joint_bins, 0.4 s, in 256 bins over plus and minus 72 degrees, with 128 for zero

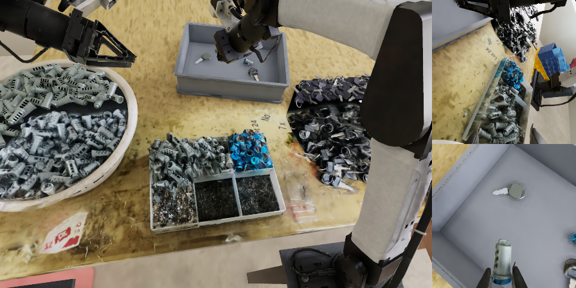R joints 17 121 100 -37 -6 -6, 505 -132 106, 47 27 -84, 44 -90 -4, 16. L joints -12 123 113 -75 63 25, 391 75 205, -13 -88 -45, -58 -30 75, 41. Camera 19 -27 523, 49 -11 -87, -13 -99 6

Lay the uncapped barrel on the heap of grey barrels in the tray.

145 88 80 159 128 112 0 122 126 128 129 128 128 112
